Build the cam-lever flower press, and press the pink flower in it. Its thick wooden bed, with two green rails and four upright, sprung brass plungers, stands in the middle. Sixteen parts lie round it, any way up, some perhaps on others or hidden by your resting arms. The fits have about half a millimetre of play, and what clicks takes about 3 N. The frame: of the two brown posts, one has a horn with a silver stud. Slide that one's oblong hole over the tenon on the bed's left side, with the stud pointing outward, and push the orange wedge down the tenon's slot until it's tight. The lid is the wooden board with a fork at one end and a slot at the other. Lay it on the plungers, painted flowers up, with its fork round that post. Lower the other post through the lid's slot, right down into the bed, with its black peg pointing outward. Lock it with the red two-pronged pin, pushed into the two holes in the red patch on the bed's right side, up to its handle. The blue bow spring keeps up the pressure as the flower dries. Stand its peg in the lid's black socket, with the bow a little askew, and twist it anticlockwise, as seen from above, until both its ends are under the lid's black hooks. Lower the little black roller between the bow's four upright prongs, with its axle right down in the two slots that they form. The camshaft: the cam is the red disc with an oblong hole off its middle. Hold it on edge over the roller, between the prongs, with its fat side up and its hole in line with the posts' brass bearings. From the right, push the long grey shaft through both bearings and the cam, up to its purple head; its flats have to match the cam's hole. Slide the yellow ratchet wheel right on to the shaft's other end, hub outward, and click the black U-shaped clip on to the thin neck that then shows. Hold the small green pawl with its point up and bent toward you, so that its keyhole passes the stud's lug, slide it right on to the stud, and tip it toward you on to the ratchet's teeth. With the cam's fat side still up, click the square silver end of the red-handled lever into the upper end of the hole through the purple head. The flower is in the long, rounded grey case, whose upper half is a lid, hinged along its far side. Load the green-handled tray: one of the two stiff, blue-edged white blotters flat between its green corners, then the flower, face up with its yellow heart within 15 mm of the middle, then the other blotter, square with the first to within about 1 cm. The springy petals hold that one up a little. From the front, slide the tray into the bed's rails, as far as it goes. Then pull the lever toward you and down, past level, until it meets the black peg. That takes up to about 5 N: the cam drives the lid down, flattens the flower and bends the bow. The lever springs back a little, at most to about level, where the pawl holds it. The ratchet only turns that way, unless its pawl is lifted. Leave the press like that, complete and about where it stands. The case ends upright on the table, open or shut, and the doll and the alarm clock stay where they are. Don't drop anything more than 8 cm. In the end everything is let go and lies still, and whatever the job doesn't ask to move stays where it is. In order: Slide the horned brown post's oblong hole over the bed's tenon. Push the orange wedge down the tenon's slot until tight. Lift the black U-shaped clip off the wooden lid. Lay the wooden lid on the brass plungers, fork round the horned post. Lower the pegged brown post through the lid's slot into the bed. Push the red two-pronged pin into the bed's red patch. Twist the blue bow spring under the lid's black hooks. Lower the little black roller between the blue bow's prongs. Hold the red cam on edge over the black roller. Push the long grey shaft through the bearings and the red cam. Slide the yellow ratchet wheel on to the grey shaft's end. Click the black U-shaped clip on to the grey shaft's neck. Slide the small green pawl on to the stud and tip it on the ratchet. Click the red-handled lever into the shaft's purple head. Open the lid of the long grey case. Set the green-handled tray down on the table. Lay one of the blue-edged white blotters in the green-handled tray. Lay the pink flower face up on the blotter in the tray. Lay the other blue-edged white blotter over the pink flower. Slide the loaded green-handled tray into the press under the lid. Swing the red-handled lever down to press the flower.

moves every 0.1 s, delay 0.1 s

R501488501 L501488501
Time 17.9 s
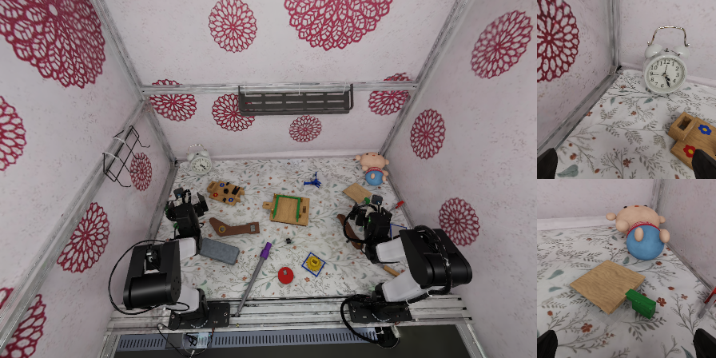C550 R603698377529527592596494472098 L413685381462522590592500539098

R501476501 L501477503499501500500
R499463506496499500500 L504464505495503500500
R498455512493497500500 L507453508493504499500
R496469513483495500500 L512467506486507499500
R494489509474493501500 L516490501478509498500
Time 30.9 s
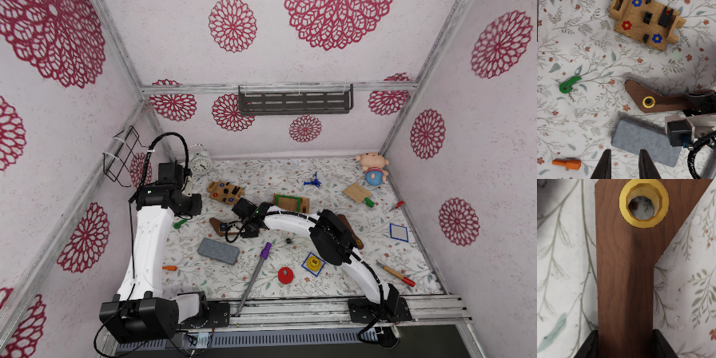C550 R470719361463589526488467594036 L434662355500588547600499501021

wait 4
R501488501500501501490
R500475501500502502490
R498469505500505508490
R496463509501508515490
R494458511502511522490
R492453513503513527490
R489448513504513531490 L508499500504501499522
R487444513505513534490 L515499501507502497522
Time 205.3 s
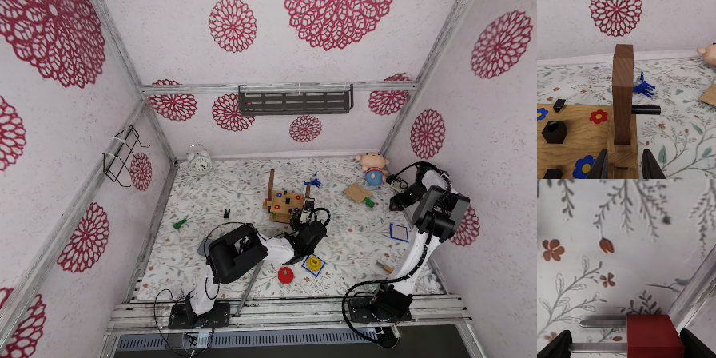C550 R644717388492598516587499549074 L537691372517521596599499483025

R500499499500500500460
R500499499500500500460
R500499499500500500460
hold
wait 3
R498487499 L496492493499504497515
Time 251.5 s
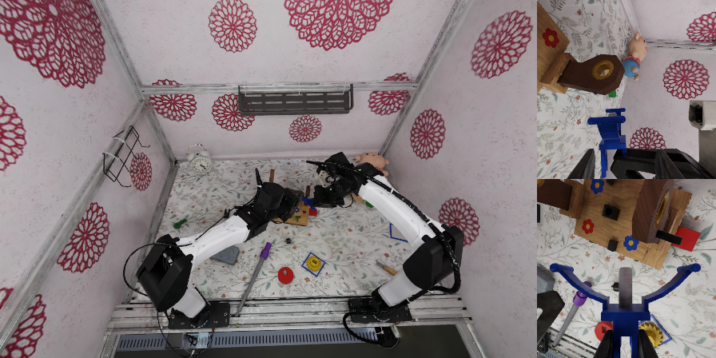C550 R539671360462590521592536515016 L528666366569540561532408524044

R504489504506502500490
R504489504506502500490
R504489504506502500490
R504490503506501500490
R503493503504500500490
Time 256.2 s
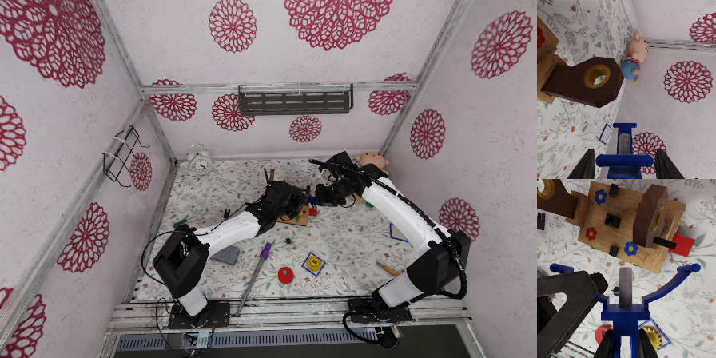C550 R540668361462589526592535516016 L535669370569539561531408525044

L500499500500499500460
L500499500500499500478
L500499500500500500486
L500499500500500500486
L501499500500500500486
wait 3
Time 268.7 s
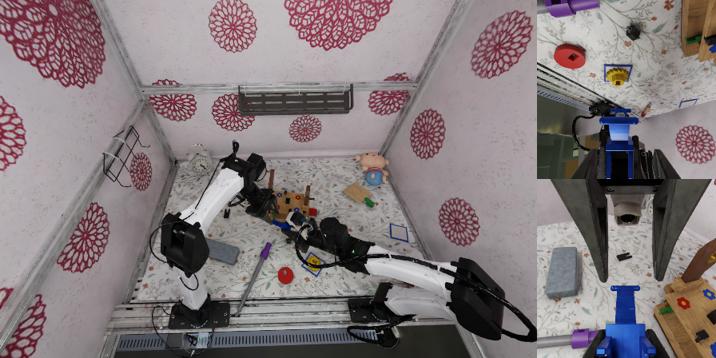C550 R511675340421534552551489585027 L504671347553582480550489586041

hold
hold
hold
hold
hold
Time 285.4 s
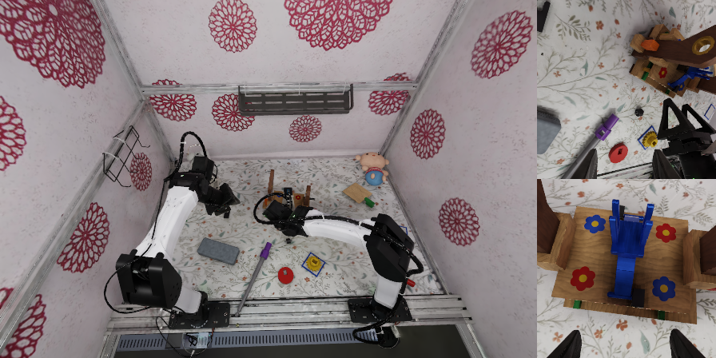C550 R516696364504572569600496498063 L468670360546584528579447531041

R492521472502488503500
R493521472502488502500
R494518477502489503500
R496515480502490502500
R496512484502491502500
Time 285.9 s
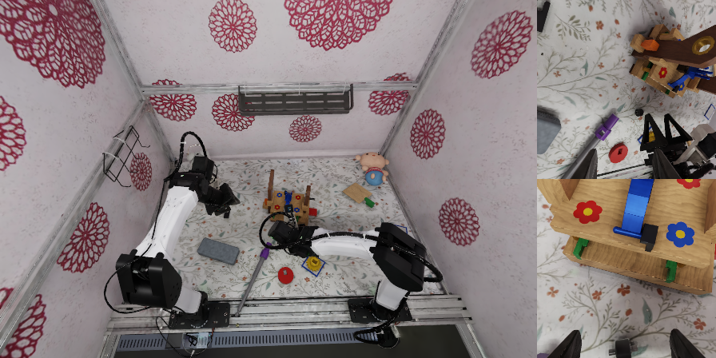C550 R518705352495572569599497511063 L468670360546584528579447531041

R494508488501493502500
R495508490501494502500
R497507491501495501500
R499508490501495501500
R498507491500495500500
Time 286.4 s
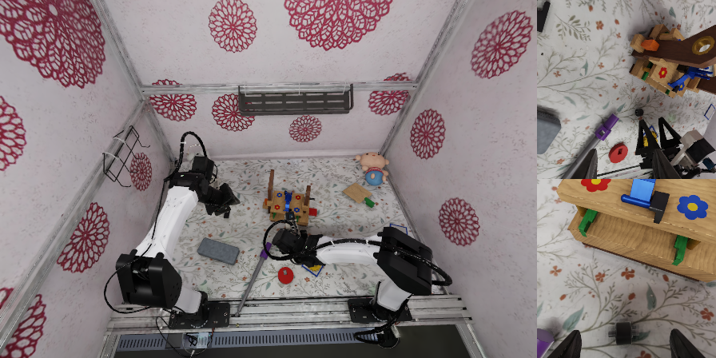C550 R518708348489571570599499517063 L468670360546584528579447531041

R498507491500495500500
R498507492500495500500
R499508491500496500500
R499506493500497500500
R497504496
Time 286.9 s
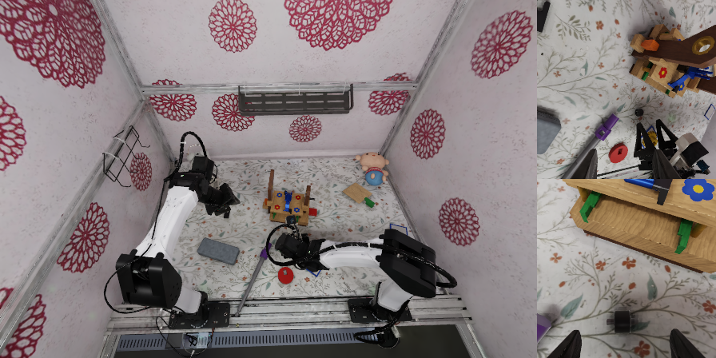C550 R518710346487571569598499520063 L468670360546584528579447531041

R497503497
R498503498
R498503498
R498503497
R499503497
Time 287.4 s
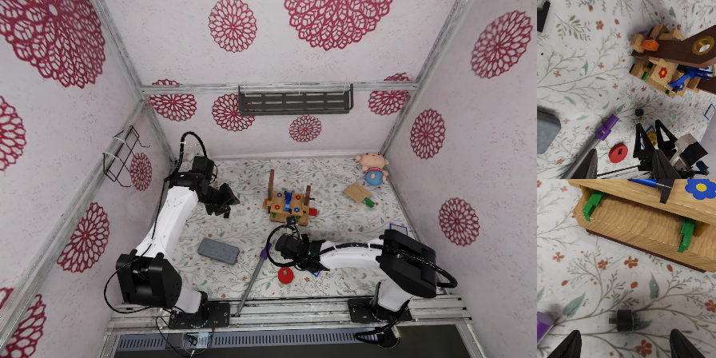C550 R518709346486570570598500520063 L468670360546584528579447531041

R500503498
R501503499
hold
hold
hold
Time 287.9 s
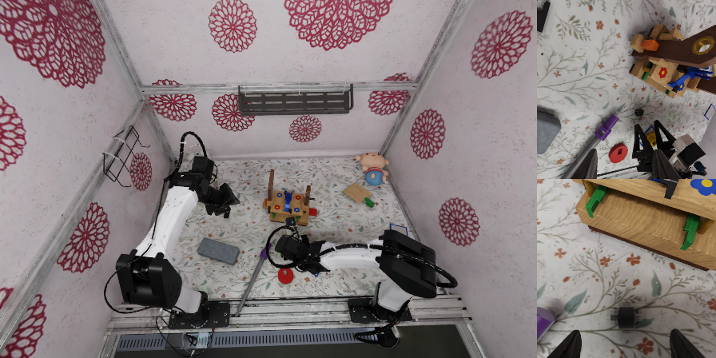C550 R518710345485571569598500521063 L468670360546584528579447531041

R500510504
R501517507
R501522508
R501523508
R500518509500501499500
R499514509
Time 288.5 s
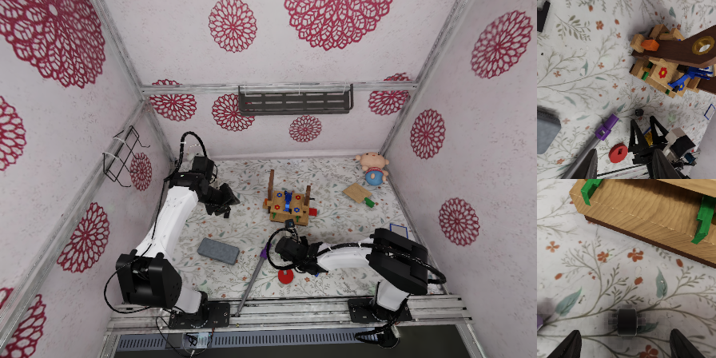C550 R517716346485571569597499523063 L468670360546584528579447531041

R500510507
R501510507
R501511507
R502513507
R502514507
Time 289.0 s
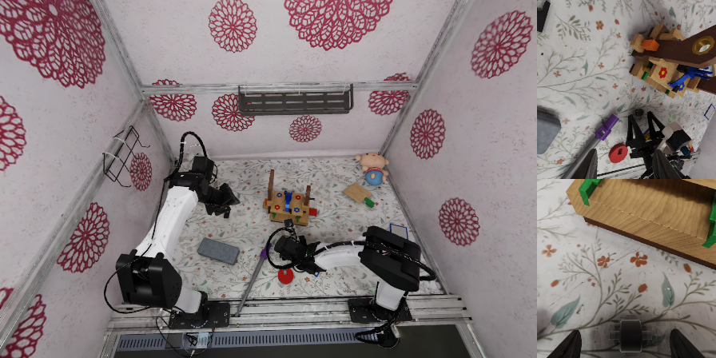C550 R516718348484570569597499523063 L468670360546584528579447531041

R502511506
R502508505
R503506503
R503506503
R504506502
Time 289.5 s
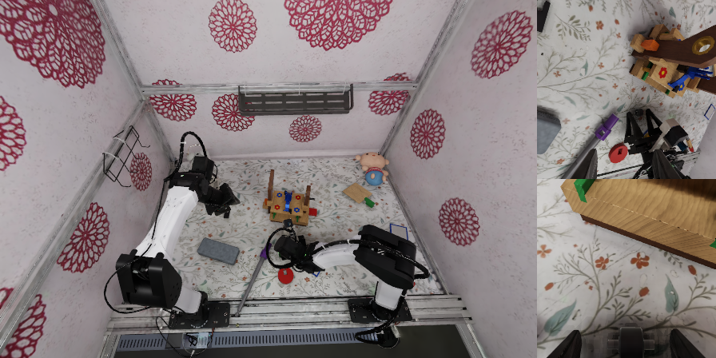C550 R516719349484570570597500523063 L468670360546584528579447531041

R504506502
R504506502
R502504501
R501502500
hold
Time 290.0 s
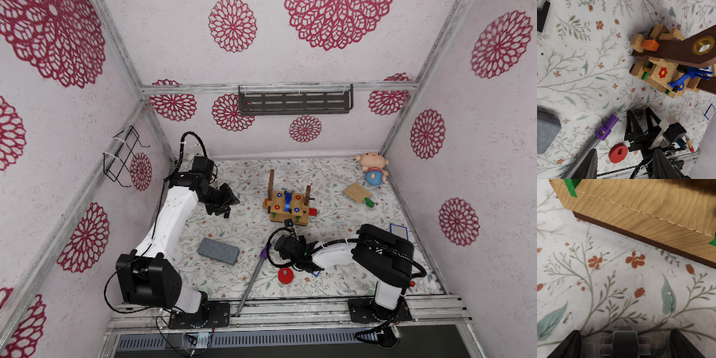C550 R517721349486571569598499522063 L468670360546584528579447531041

hold
R500500500500500500460
R500500500500500500460
R500500500500500500460
R500500500500500500470
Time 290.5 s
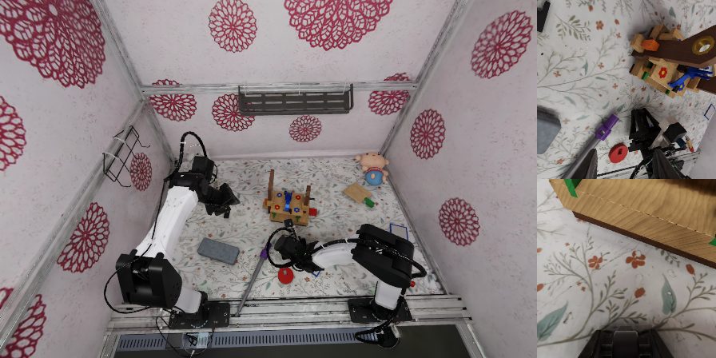C550 R517721349486571569598499522031 L468670360546584528579447531041

R500500500500500500470
R500500500501500500470
hold
hold
hold
hold
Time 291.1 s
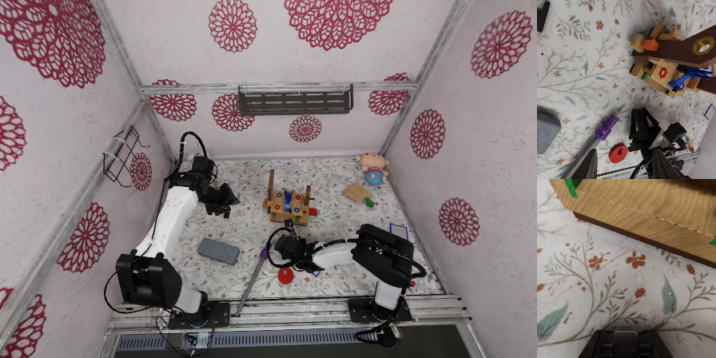C550 R517721349485571569598499522031 L468670360546584528579447531041

R500488501
R500475502
R495457508500502499490
R488440514
R484425521501504502490
R489423521501505501490
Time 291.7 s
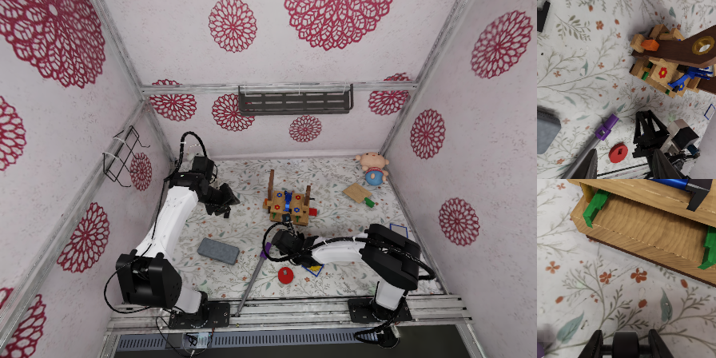C550 R513708353486570570598500520031 L468670360546584528579447531041

R499426518499506499490
R505428516498507497490
R511428518498509497490
R513427520498510497490
R515434527498513497490
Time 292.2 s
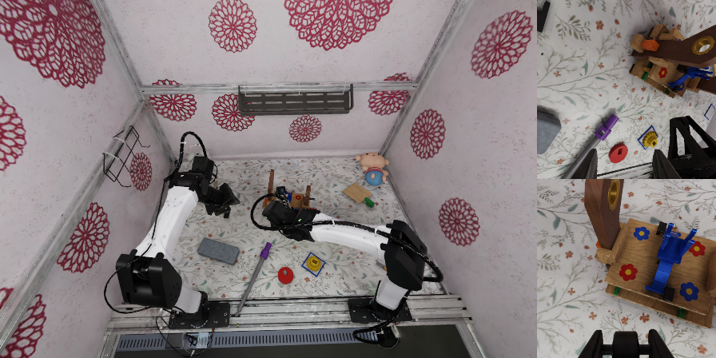C550 R508678363489569572599502513031 L468670360546584528579447531041

R516445532497514496490
R520472536496516495490
R524492536496516494490
R525503531496516495490
R521516523497513496490
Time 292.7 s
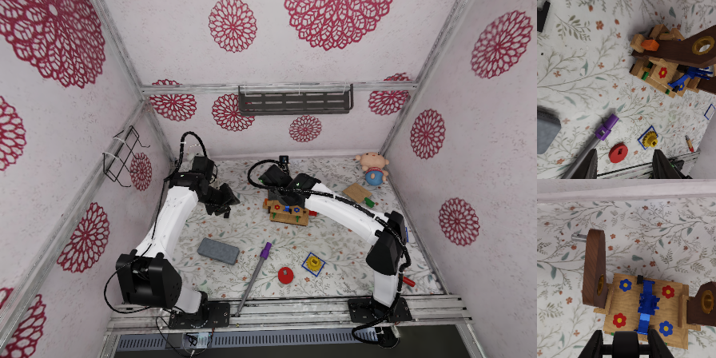C550 R512666380503570571600500496031 L468670360546584528579447531041

R516521516499510499490
R513523511500508500490
R509520510502507501490
R506516511503506502490
R504512510503505502490
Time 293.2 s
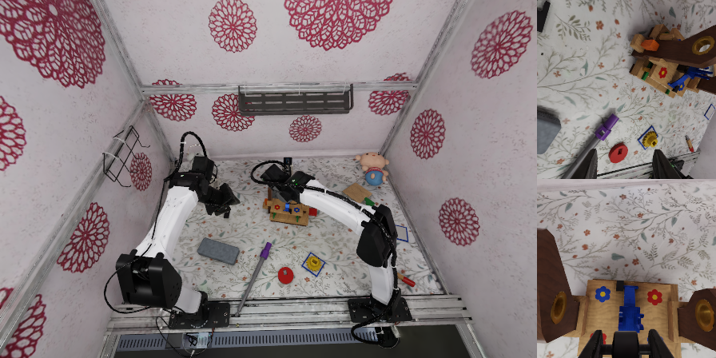C550 R516676384511572568599496488031 L468670360546584528579447531041

R504510509503505502490
R504508508503505502490
R504506506503504502490
R503505505503504502490
R503504505503503502490
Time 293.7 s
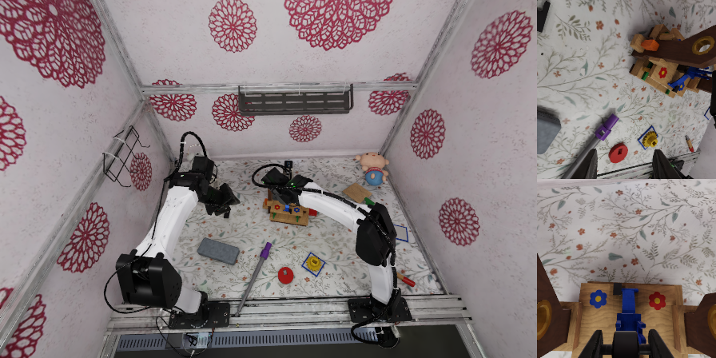C550 R517681386512572568599497486031 L468670360546584528579447531041

R503503505503503502490
R504504504503503501490
R504502504502503501490
R503499504502503501490
R503496504502503501490
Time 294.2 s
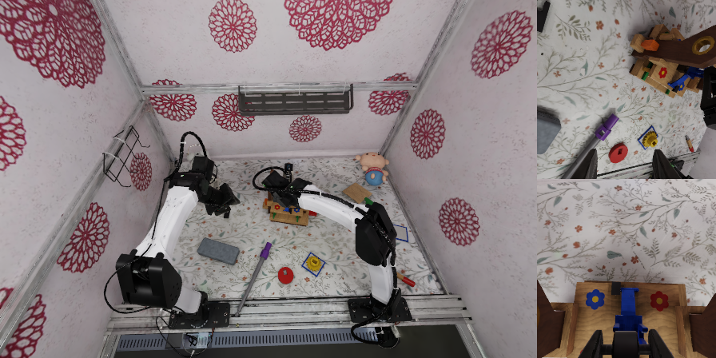C550 R517684386512572568599497486031 L468670360546584528579447531041

R503496503502503501490
R503496503502503501490
R503496503502503501490
R502497503502503501490
R501497502
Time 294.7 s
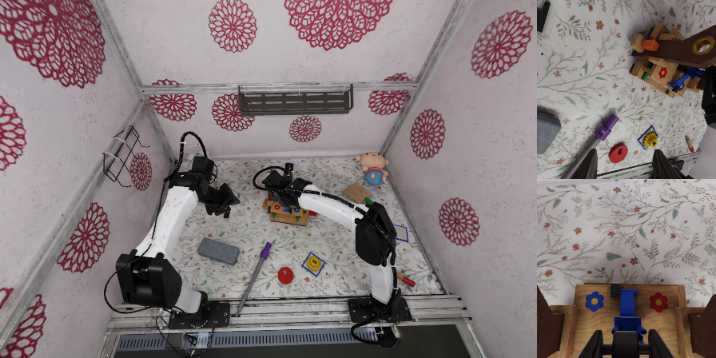C550 R518684387513571569599497484031 L468670360546584528579447531041

R500497502
R500498501
R499498501
R499498501
R499498501
R499498501
R499498500
hold
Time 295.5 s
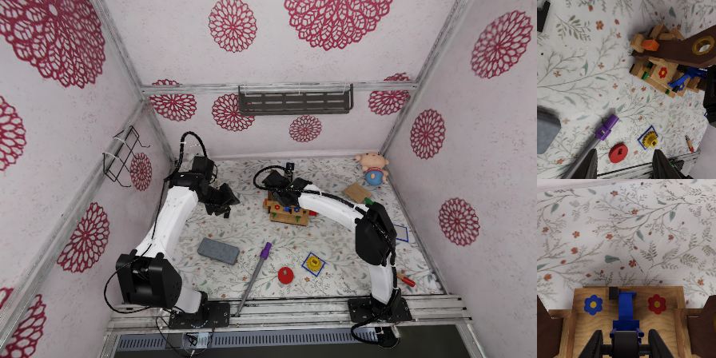C550 R518683387514571569598498482031 L468670360546584528579447531041

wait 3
R501499499
R501502499
R500505499
R500507498
R501509498
R502512497
R502513496
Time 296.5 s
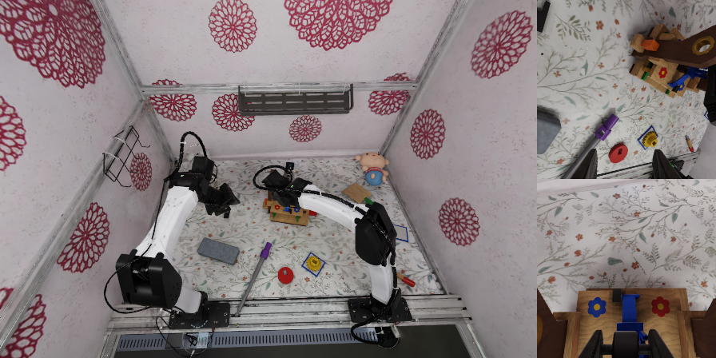C550 R517684388513570570598500482031 L468670360546584528579447531041

R502513496
R501513496
R501513496
R501514496
R502514495
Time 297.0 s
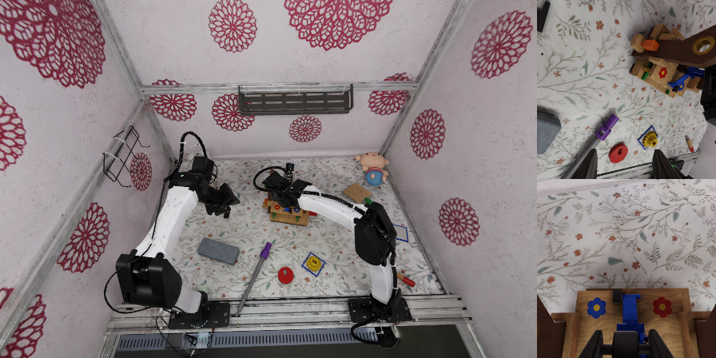C550 R517685388513569571598500482031 L468670360546584528579447531041

R502514495
R503514494497500499490
R503514494497500499490
R502513494497499498490
R502513493496499498490
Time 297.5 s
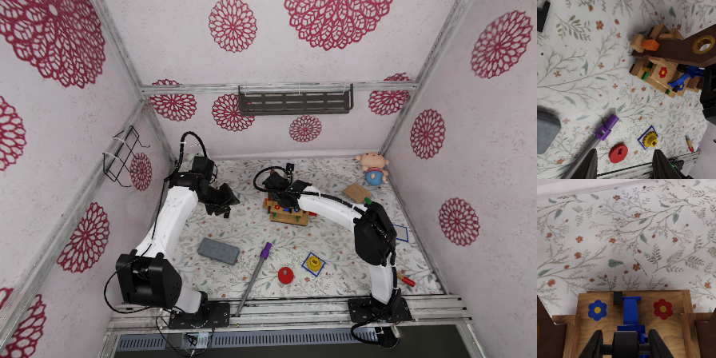C550 R517685389513568572598501481031 L468670360546584528579447531041

R502513493496499498490
R503512493496499498490
R503512493495499498490
R503512493495499498490
R503512493495498498490
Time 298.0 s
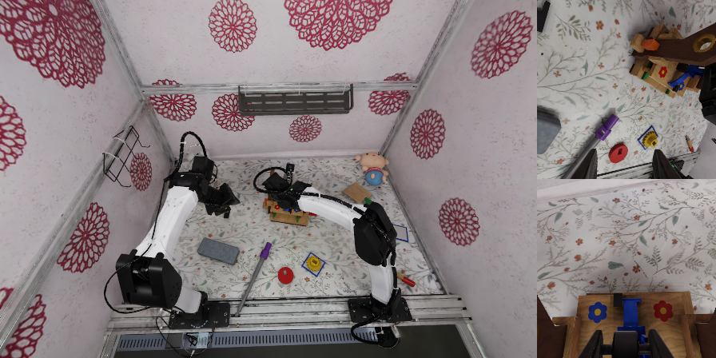C550 R517685389513567573598501481031 L468670360546584528579447531041

R502512492495498498490
R502509493495498498490
R502506493494498498490
R502503494494498498490
R502501493495498498490
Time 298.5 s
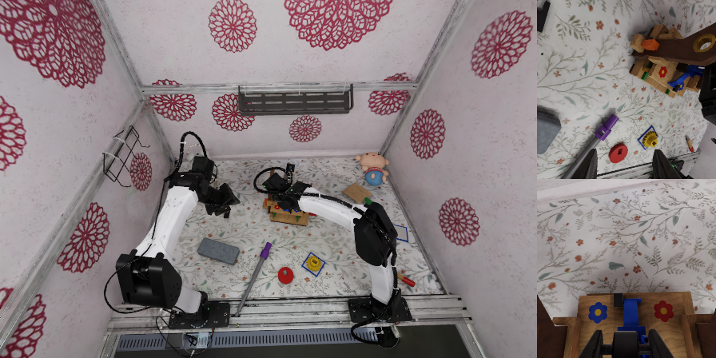C550 R517685389513567573598502481031 L468670360546584528579447531041

R501498493495498498490
R500494495496499498490
R501494495496499499490
R500496497497499499490
R499495500
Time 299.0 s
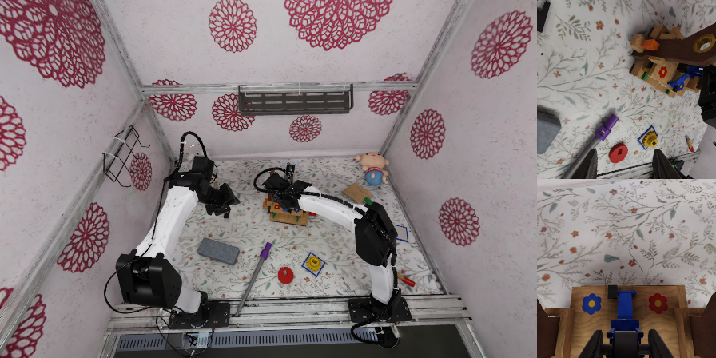C550 R519686386514571569598498482031 L468670360546584528579447531041

R497492502
R497492503
R497492503
R497492503
R497493503
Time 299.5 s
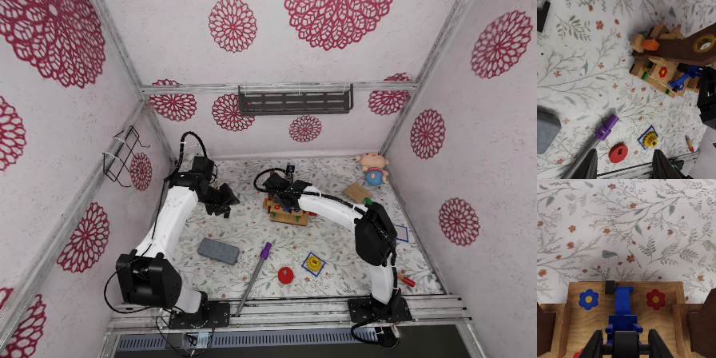C550 R519686386514572568598497482031 L468670360546584528579447531041

R498494503
R499496502
R499497501
R499498501
R500498501
R500498501
R500498501
R499498501
R500498501
R499498501
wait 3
R501500501
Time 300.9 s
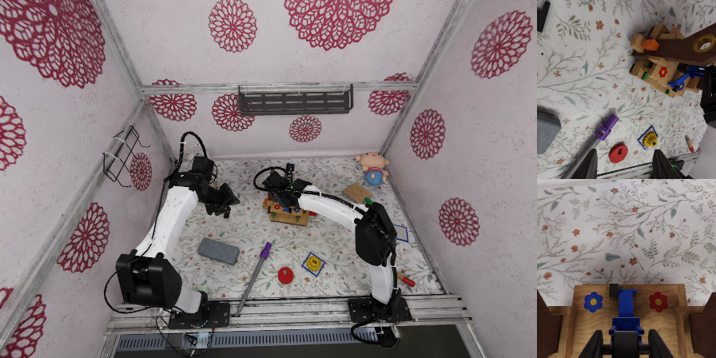C550 R518684387513571569598499482031 L468670360546584528579447531041

R502502501
R502504501
R502506500
R502508499
R503510498
R504512498
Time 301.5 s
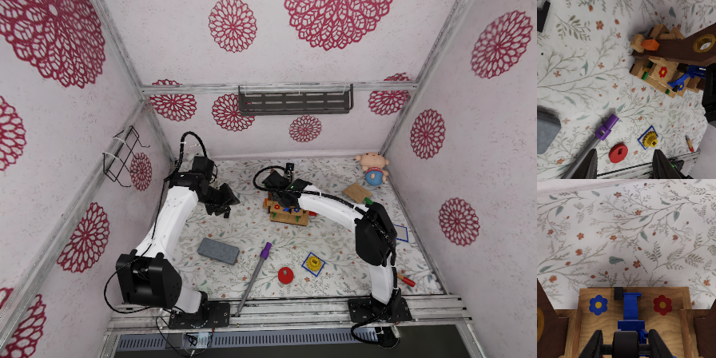C550 R517684387512570570598501482031 L468670360546584528579447531041

R505513497
R505514497
R505514497
R505512497
R505512497498500497490
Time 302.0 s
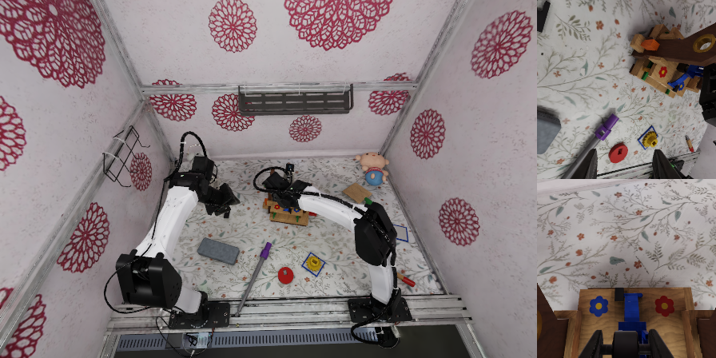C550 R517685388512569571598502482031 L468670360546584528579447531041

R505512496498500497490
R505512496498500497490
R505512496498500497490
R505511495497500497490
R504510495496500498490
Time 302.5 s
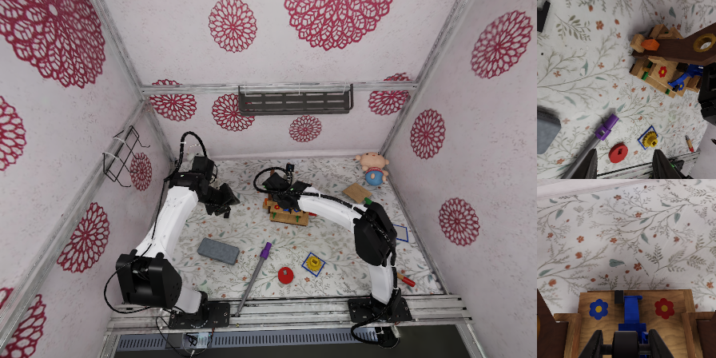C550 R517685388512568572598502482031 L468670360546584528579447531041

R505510494496500498490
R505509494496500498490
R504508495496500498490
R504508495496500498490
R504508495496500498490
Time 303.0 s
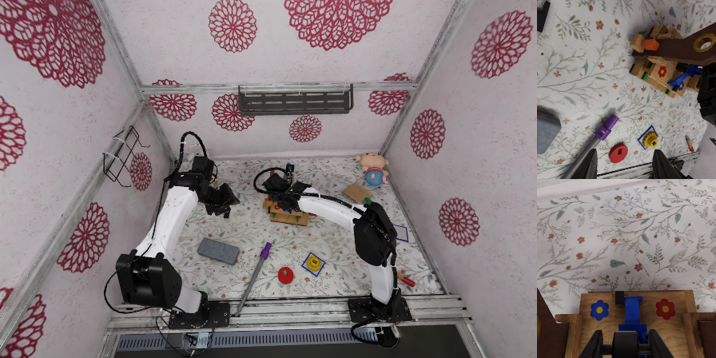C550 R517686388512568572598502482031 L468670360546584528579447531041

R504506495496499497490
R504503495496499497490
R504501495496499497490
R504499495496499498490
R504497495496499498490
R503494496497499498490
R503495497497499498490
R501493499
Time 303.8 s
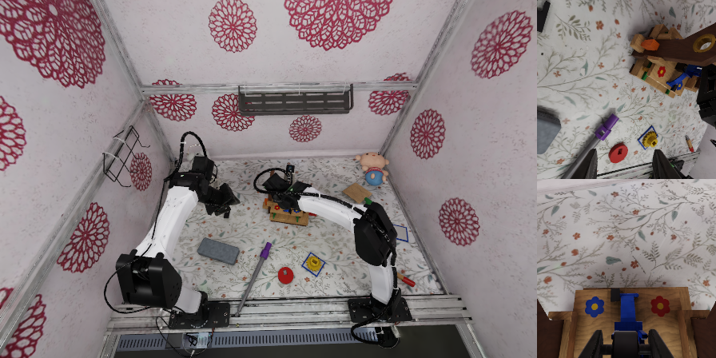C550 R519687386515570570598498482031 L468670360546584528579447531041

R498491502
R496489504
R495489504502500502490
R496489504502500502490
R495489504502500502490
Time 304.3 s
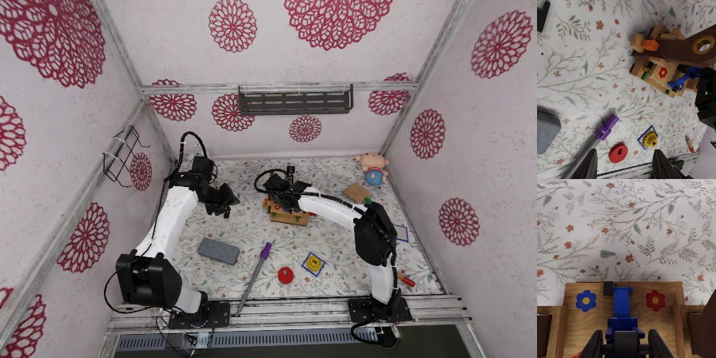C550 R519687386515572568598497482031 L468670360546584528579447531041

R495491505503500502490
R496493504503500502490
R496495504503500502490
R496495504503500502490
R497495504503500502490
R497495504503500502490
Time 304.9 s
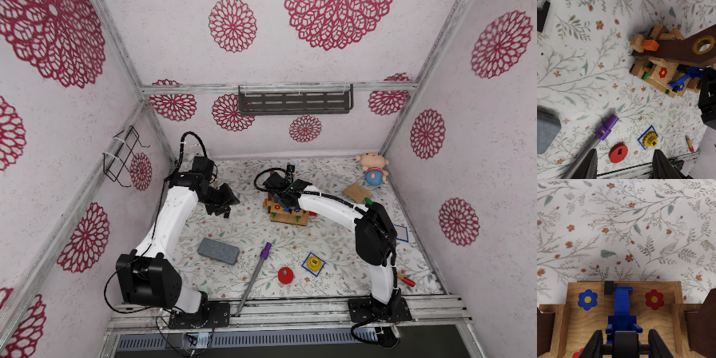C550 R519686386514572568598497482031 L468670360546584528579447531041

R498496503
R499497502
R500498501
hold
hold
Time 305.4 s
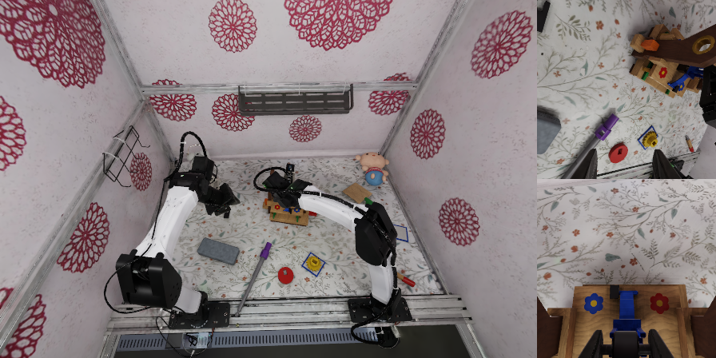C550 R518685387513571569598499482031 L468670360546584528579447531041

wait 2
R501501500
R501503499
R501504499
R501505499
R501506499
R501507498
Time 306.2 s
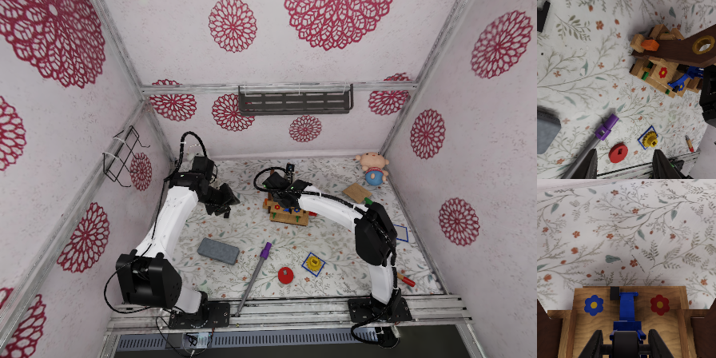C550 R518685387513570570598499482031 L468670360546584528579447531041

R501508498
R501508498
R501507499
R500507499
R501506499
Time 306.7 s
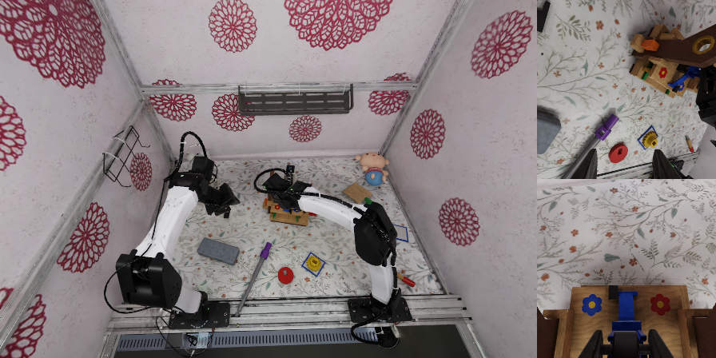C550 R518687387513570570598499482031 L468670360546584528579447531041

R500505499
R501504499
R500504499
R501504499
R501504499
R501504499
R500502499
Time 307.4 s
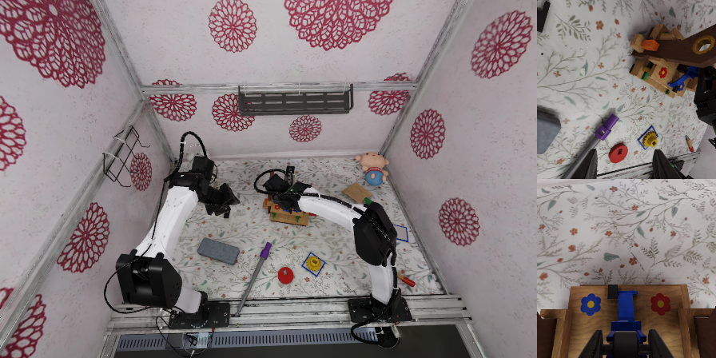C550 R519688387514570570598499482031 L468670360546584528579447531041

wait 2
R500504500
R500507500
R500508500
R500508500
R500509501
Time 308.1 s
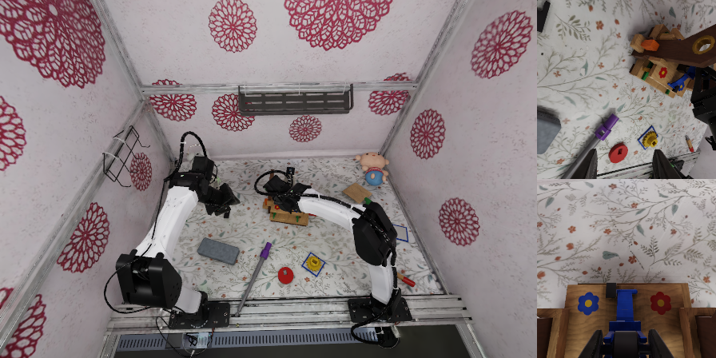C550 R519689387514570570598499482031 L468670360546584528579447531041

R500509500
R499507500
R499505500
R499504500
R500504500
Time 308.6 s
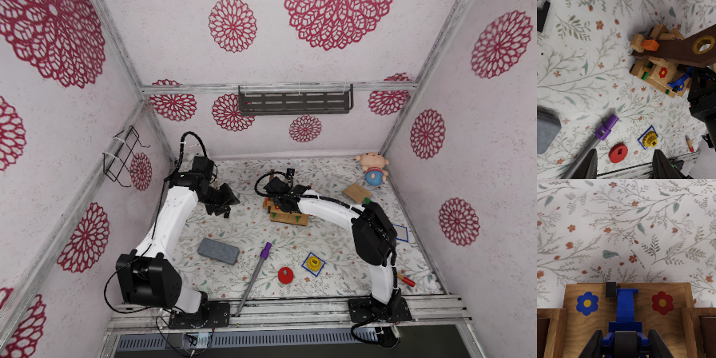C550 R519691387513570570598499482031 L468670360546584528579447531041

R500504500
R500504500
R500504500
R500503500
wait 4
R500500500500500500514
R500500500500500500508
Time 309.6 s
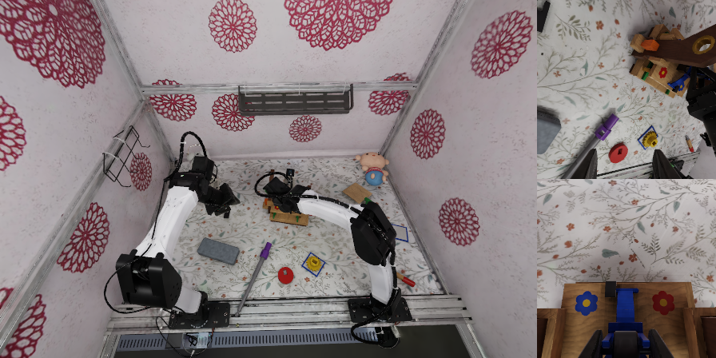C550 R519691387514570570598499482032 L468670360546584528579447531041

R500500500500500500507
hold
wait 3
R497493492
R494486484500499500500
R494479478
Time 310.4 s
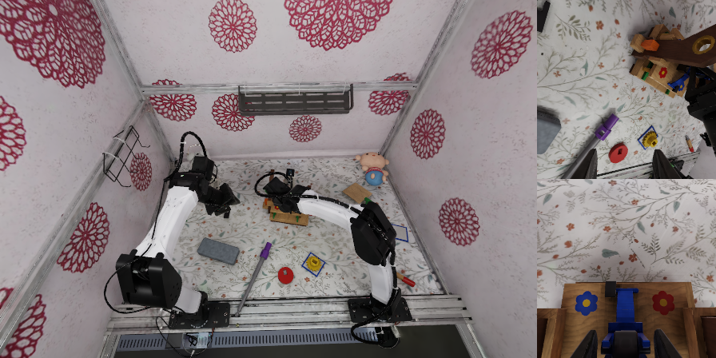C550 R519692386514571569598498482040 L468670360546584528579447531041

R495471474
R497469481502501502500
R500469490504502503500
R498476488502499503540
R493484480499495502540
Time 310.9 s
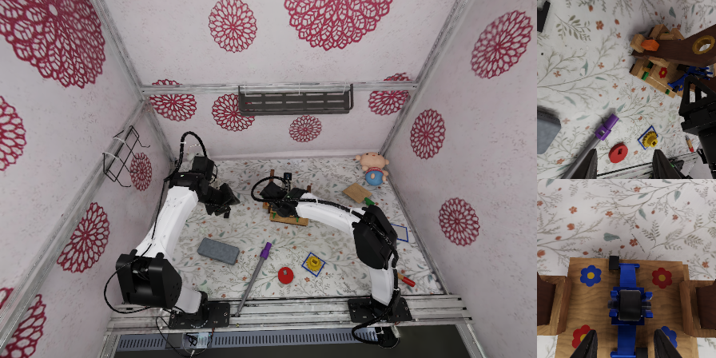C550 R517690380514573567599495485057 L468670360546584528579447531041

R488491468496490501529
R485498458493486501508
R487501459492486500500
R488502459492485500500
R488502459492484501500
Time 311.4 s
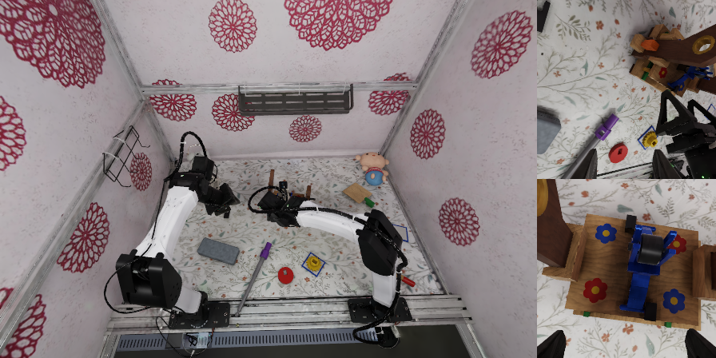C550 R513694367507578562600492499085 L468670360546584528579447531041

R489501459492485501500
R488500458492484502500
R488501457491483502500
R491502458491484502500
R492502457491484502500
